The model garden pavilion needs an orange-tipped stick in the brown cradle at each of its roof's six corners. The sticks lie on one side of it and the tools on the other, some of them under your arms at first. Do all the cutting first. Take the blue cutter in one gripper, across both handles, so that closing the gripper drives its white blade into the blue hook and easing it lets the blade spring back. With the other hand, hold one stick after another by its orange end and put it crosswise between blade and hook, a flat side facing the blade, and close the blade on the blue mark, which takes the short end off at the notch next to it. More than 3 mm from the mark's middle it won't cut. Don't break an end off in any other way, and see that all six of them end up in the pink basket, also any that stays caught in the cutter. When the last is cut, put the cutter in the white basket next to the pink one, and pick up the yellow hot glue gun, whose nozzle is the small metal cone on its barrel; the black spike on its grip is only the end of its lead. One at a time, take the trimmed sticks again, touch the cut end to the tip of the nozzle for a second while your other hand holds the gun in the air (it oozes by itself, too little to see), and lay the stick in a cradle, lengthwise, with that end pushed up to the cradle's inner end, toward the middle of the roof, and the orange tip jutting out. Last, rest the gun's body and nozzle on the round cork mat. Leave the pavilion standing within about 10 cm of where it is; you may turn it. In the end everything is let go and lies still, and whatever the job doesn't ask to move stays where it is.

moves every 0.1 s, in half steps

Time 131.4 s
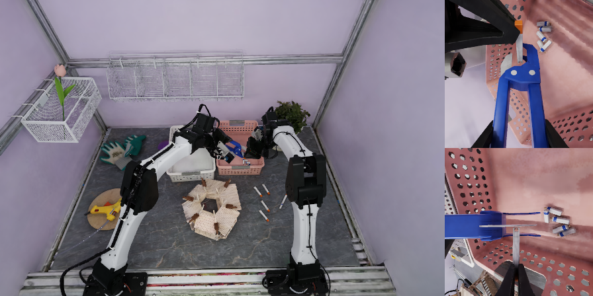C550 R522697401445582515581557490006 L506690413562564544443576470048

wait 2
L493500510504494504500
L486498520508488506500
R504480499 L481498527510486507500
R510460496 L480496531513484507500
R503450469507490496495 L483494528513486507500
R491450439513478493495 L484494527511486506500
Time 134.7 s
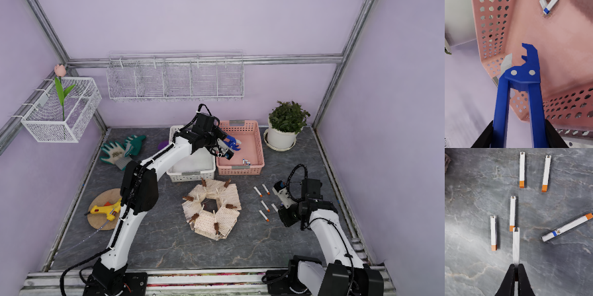C550 R553710340470588538586508550006 L501690421550563559441575470048

R524540476506496486495 L500496500
R519536485504496490495
R514534489504496493495 L501496499
R510534490 L500496500
R506530492
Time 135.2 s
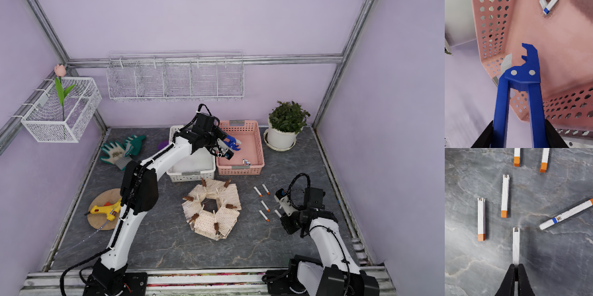C550 R556715337474588540586502551006 L501690421550563559441575470048

R503526494
R501526496 L501496499
R500528494 L501496499
R499528493
R499522493
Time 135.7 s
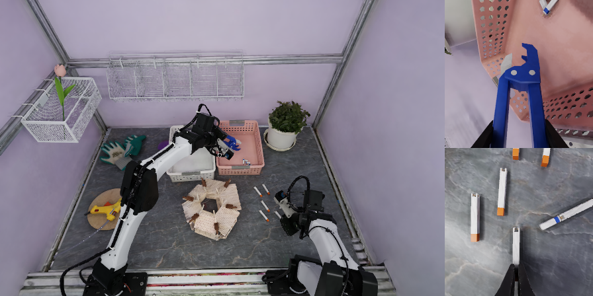C550 R557718337475588541585501552006 L501690421550563559441575470048

R499516493
R499514493
R497514491
R497516489
R497516489
